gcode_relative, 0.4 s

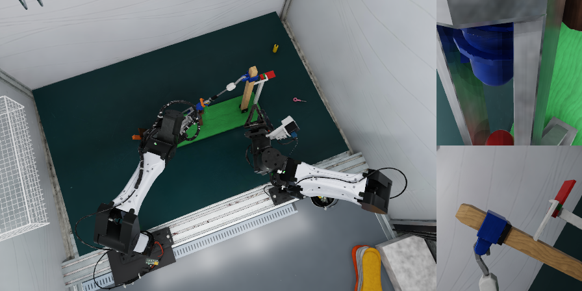R 265 -216 280, 96 -29 4, -11 -47 -87, 58. L 377 56 127, 62 -16 -77, -78 -26 -57, 63. Camera 9 12 1093, 23 -8 -97, -34 -94 0

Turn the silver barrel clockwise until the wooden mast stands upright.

T1 G91 G1 X0.0 Y0.0 Z0.0 A0.0 B0.0 C0.0 S58.5
T2 G91 G1 X-1.5 Y-1.6 Z0.3 A-0.1 B-0.1 C0.0 S64.2
